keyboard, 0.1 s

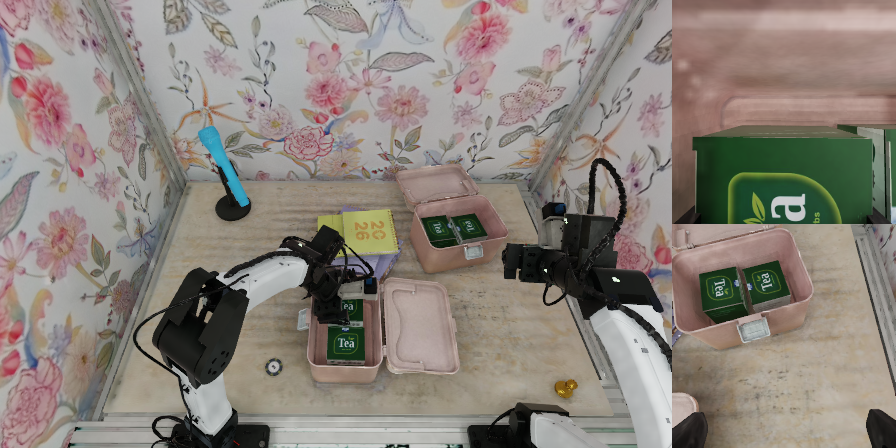R 391 628 424, 5 71 70, 100 0 -6, 92. L 22 811 401, 47 88 -3, -4 -2 -100, 67. Camera 886, 0 78 63, 100 0 0

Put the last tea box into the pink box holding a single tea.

L> x5
